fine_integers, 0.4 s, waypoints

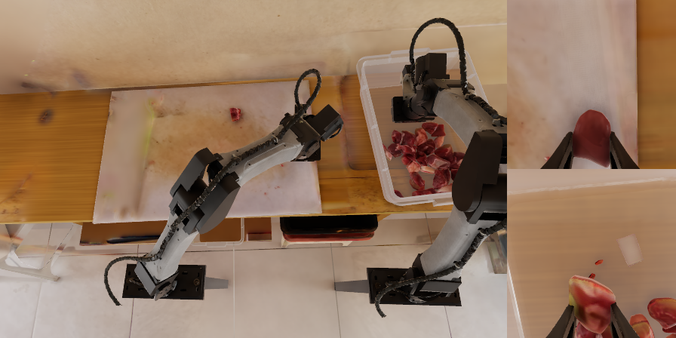R 455 -330 48, 33 -2 -94, 1 -100 3, 32. L 353 -43 31, 31 -2 -95, -1 -100 1, 34. Camera -6 22 872, 34 7 -94, 2 -100 -7
45491,-33038,4765,30696,295,5231,3223,35301,-4264,3055,30881,-101,4926,3366

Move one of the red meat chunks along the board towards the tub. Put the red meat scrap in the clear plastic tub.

45462,-32330,2861,31002,505,5053,2958,35460,-3619,2576,31142,251,5225,3168
